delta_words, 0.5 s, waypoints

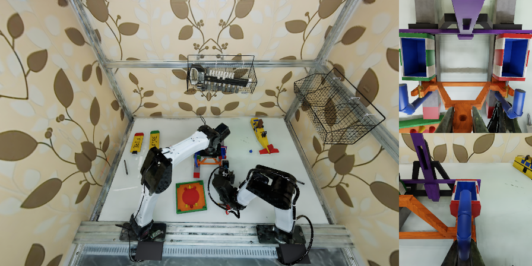R 110 807 429, 4 26 97, 100 1 -5, 11. L 39 742 465, 2 97 26, 100 -2 -1, 18. Camera 871, -2 77 64, 100 2 0

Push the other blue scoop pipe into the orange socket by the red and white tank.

R right 1 down 1 away 13 tipaway 0 close 11 L left 1 tipaway 0 close 18
